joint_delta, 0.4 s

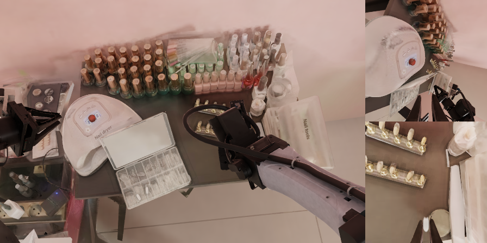R joints 26 94 52 -26 20 22, 339 -128 60, 47 -15 -87, -3 -99 15, 7. L joints 28 108 81 -52 58 -15, 400 282 167, 49 -69 -53, 32 -42 85, 12. Camera 42 36 823, 45 -4 -89, -9 -100 0

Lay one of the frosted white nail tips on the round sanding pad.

R465499470508522516495 L500500500500500500501
